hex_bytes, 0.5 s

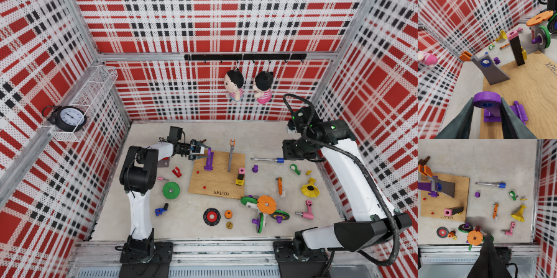R 309 588 408, 0 94 35, 100 0 0, 0. L -9 748 540, 96 26 2, -13 54 -83, 44. Camera 880, 0 77 64, 100 0 0

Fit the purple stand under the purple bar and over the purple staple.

800800800800800800FE97EB7EF80B8057F87CEFFF
